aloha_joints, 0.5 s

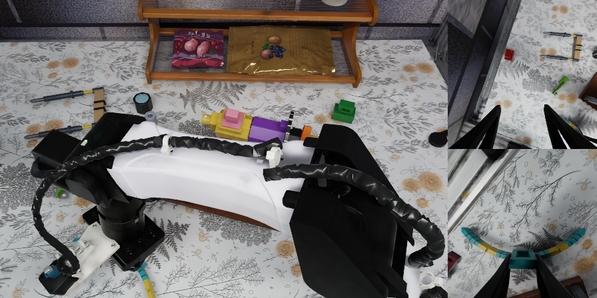R joints 66 135 119 -70 -10 -71, 165 143 47, -14 12 -98, 69 73 -1, 38. L joints 24 71 68 -61 1 4, 268 421 196, 42 17 -89, 33 -94 -2, 70. Camera -30 4 590, 59 -2 -81, -2 -100 1
[0.416, 1.246, 1.193, -1.057, 0.018, 0.074, 0.73, 1.158, 2.365, 2.078, -1.217, -0.179, -1.232, 0.40]

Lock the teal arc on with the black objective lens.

[0.332, 1.360, 1.225, -0.994, 0.240, 0.085, 0.74, 1.152, 2.344, 2.294, -1.421, -0.174, -1.219, 0.00]
